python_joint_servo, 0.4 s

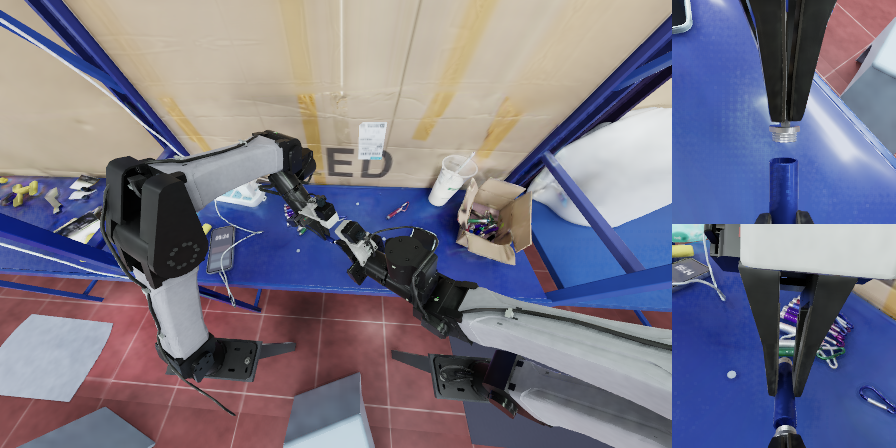R joints 51 82 30 33 0 -7, 253 14 133, 58 74 -34, 80 -59 9, 3. L joints -23 123 103 -84 43 110, 290 60 112, -44 -54 -71, -78 62 1, 12. Camera 56 1 550, 52 6 -85, 6 -100 -3
right.servo_j([0.895, 1.438, 0.526, 0.573, -0.006, -0.115])
right.gripper.move(0.003)
left.servo_j([-0.410, 2.146, 1.800, -1.464, 0.757, 1.922])
left.gripper.move(0.012)

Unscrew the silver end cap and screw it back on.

right.servo_j([0.897, 1.189, 0.427, 0.413, 0.004, -0.127])
right.gripper.move(0.000)
left.gripper.move(0.000)
